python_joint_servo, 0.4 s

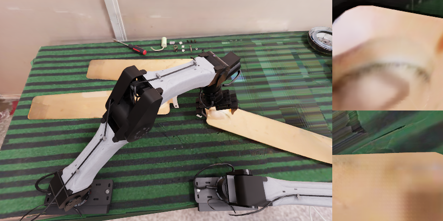R joints -96 152 130 -76 -44 -76, 72 -715 29, 70 3 -71, -27 -91 -31, 95. L joints -54 145 128 -60 24 -50, 261 -246 47, -21 -40 -89, -7 -90 42, 95. Camera -5 -33 587, 46 -2 -89, -2 -100 1
right.servo_j([-1.670, 2.656, 2.275, -1.334, -0.769, -1.327])
right.gripper.move(0.095)
left.servo_j([-0.941, 2.531, 2.230, -1.051, 0.425, -0.872])
left.gripper.move(0.095)

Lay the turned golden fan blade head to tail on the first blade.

right.servo_j([-1.654, 2.642, 2.340, -1.553, -0.798, -1.326])
right.gripper.move(0.094)
left.servo_j([-0.969, 2.524, 2.320, -1.048, 0.500, -0.878])
